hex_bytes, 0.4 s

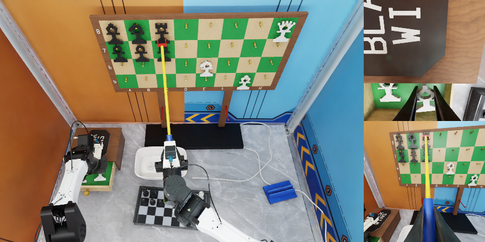R -46 715 406, -8 -9 99, 100 0 8, 18. L -372 1030 456, -1 96 27, 100 1 0, 30. Camera 1129, -1 82 57, 100 1 0

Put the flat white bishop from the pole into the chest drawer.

7FF802801800800800FFF802800808800800800839
